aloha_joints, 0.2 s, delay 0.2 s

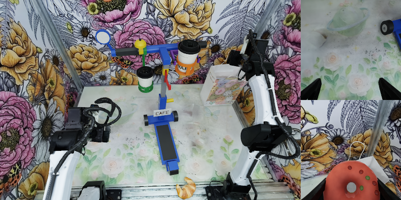R joints -7 113 133 -44 8 5, 545 -395 405, 89 -25 -39, -28 -96 -3, 72. L joints 2 54 66 -67 5 8, 234 296 236, 57 -8 -82, -14 -99 0, 94. Camera -109 72 860, 64 -2 -77, -3 -100 0
[0.028, 0.950, 1.146, -1.164, 0.088, 0.133, 0.99, -0.124, 1.965, 2.322, -0.765, 0.145, 0.083, 0.76]

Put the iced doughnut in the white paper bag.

[0.028, 0.950, 1.146, -1.164, 0.088, 0.133, 1.00, -0.163, 2.048, 2.416, -0.808, 0.089, 0.041, 0.73]
